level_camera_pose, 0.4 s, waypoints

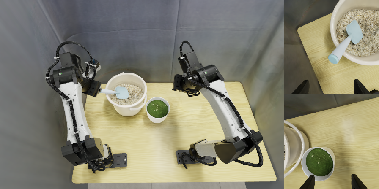R 167 663 430, -12 90 41, 97 19 -14, 52. L -236 649 422, 12 90 42, 92 5 -38, 62. Camera 941, -1 86 51, 100 1 0
R542666357488590541597519486052 L441662355512590542592505462062

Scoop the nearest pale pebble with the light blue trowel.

R512673356487589543583534455051 L445667360528590533559511420061
